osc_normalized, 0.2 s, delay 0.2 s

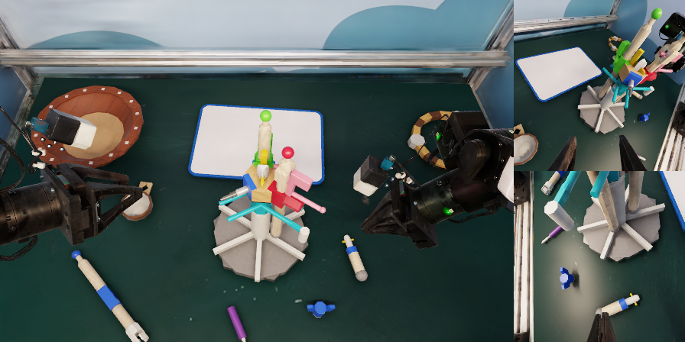R 258 -182 146, -3 67 -75, 96 -20 -22, 0. L 268 185 255, 52 -74 -43, -67 -66 34, 42. Camera 4 10 703, 54 -1 -84, -1 -100 1

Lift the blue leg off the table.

[-0.142, 0.053, 0.002, -0.048, -0.094, -0.049, 1.00, 0.000, 0.000, 0.000, 0.000, 0.000, 0.000, 0.12]
